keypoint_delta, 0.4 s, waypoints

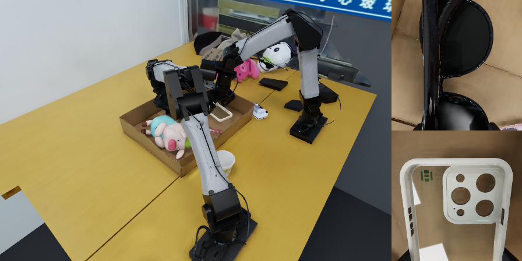R 91 594 825, -13 98 15, 82 2 57, 74. L -89 596 813, 21 91 36, 91 -5 -41, 54. Camera 651, 0 66 75, 100 -1 0

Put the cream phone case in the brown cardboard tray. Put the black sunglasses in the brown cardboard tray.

R502525500511502506497497500 L503525506486502505499498498
